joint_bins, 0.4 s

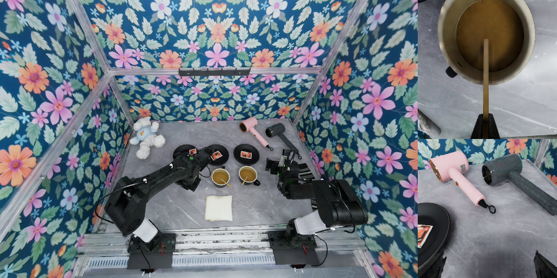R joints -1 85 18 45 6 6, 369 -323 80, 91 -10 -41, -12 -99 -3, 96. L joints -41 89 65 -67 -14 -13, 225 169 102, 14 20 -97, -45 -86 -24, 5. Camera -126 67 876, 64 -2 -77, -2 -100 0

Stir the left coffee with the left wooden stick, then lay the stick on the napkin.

128 128 128 128 128 128 255 137 134 141 113 120 186 0
